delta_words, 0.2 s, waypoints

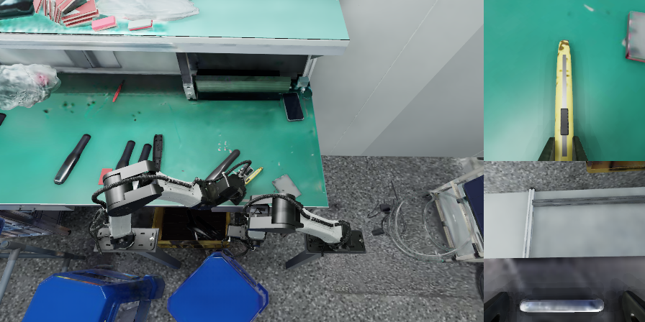R 64 1107 311, 0 71 71, -100 -2 2, 93. L 25 936 376, 53 67 52, 70 0 -71, 14. Camera 951, 2 89 45, 100 -2 0

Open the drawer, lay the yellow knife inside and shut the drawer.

R right 3 down 1 near 1 ccw 1 tipright 1 open 1 L right 0 close 14
